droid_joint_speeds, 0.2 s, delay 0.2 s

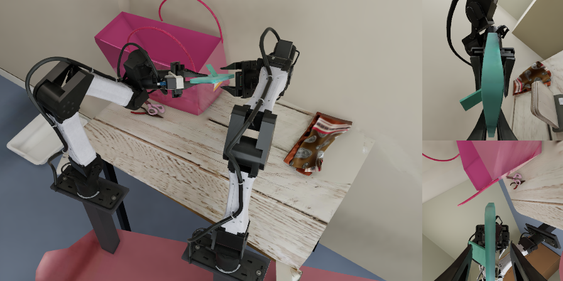R joints 5 104 98 -55 -63 59, 378 -20 289, 7 92 -39, -48 -31 -82, 48. L joints -15 86 38 59 56 46, 346 32 288, 39 -91 11, -48 -31 -82, 10. Camera -449 -423 1064, 58 31 -75, 48 -88 1

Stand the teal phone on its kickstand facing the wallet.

[0.00, 0.00, 0.00, 0.00, 0.00, 0.00, 0.74, 0.00, 0.00, 0.00, 0.00, 0.00, 0.00, 1.00]
